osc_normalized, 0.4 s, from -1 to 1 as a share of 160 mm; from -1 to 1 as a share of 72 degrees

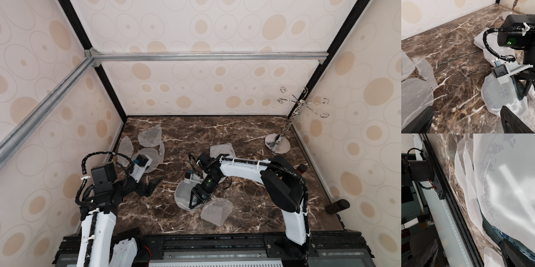R 153 77 58, -58 55 -60, 42 -42 -80, 70. L 235 245 191, 65 -57 -50, -65 -76 0, 83. Camera -58 62 795, 64 -1 -77, -1 -100 1

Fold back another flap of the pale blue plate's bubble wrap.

[-0.215, 0.193, 0.186, -0.002, 0.001, -0.001, -0.41, 0.000, 0.000, 0.000, 0.001, 0.002, 0.001, -0.65]
